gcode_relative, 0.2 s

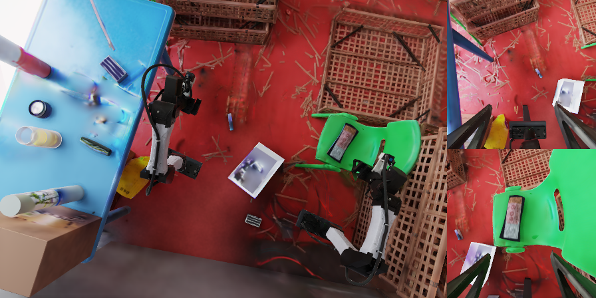R 354 -393 457, 55 10 -83, 0 -99 -12, 92. L 282 438 577, 47 -2 -88, -2 -100 1, 92. Camera 91 190 1558, 6 3 -100, 41 -91 0

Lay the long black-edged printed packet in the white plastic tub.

T1 G91 G1 X19.5 Y10.1 Z-18.5 A-0.7 B4.7 C-0.9 S91.8
